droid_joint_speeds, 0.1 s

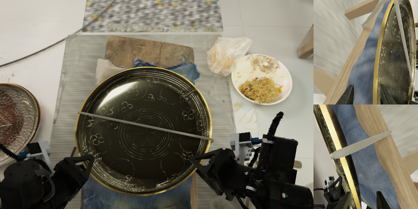R joints -12 64 62 -62 -51 40, 252 -131 308, 43 70 -57, -41 -41 -81, 34. L joints -4 46 46 -38 21 -58, 260 130 291, 71 -41 -58, 34 -52 78, 34. Camera 78 -36 942, 46 0 -89, -1 -100 0

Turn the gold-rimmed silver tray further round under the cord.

[0.74, -0.82, -0.48, 0.63, 1.05, 1.40, 0.63, 0.51, 0.71, 0.37, -0.24, 0.72, 0.83, 0.63]
